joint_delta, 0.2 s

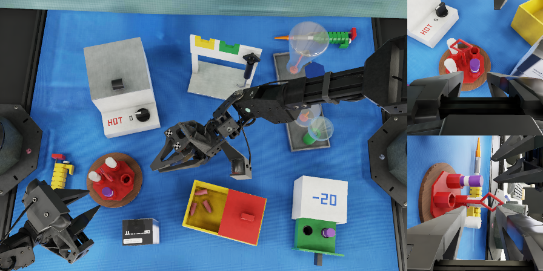R joints -10 30 20 -67 -49 -41, -46 86 104, -57 77 -30, -4 34 94, 26. L joints -58 0 49 52 66 -135, -113 223 90, 51 -53 -68, -72 -69 0, 33. Camera -180 4 819, 27 0 -96, 3 -100 1

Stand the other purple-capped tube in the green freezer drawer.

R500500500500500500499 L522511510520476491501
